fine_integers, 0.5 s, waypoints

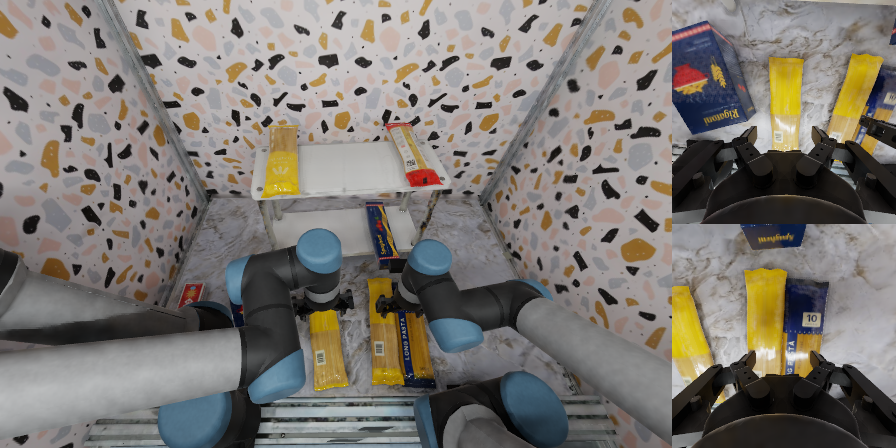R 225 -127 79, 0 0 -100, 1 -100 0, 85. L 201 82 136, 0 0 -100, 14 -99 0, 85. Camera -56 64 794, 64 -2 -77, -1 -100 2
22488,-12707,7900,31398,129,71,8470,20137,8242,13646,-31312,-2145,16,8467

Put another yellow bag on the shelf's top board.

22024,-12477,6928,31397,225,-89,8480,19841,8066,9788,-31369,-2279,-6,8453
